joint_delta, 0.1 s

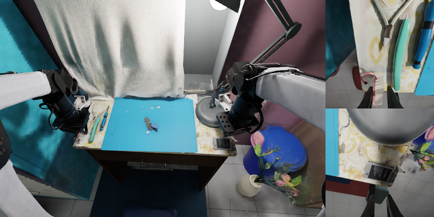R joints 7 106 78 -61 0 -10, 336 -189 79, 0 0 -100, 29 -96 0, 19. L joints 16 113 77 -55 0 15, 338 325 36, -3 0 -100, 1 -100 0, 23. Camera 62 -7 570, 59 7 -80, 7 -100 -3

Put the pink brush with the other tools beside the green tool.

L501505489531502496495
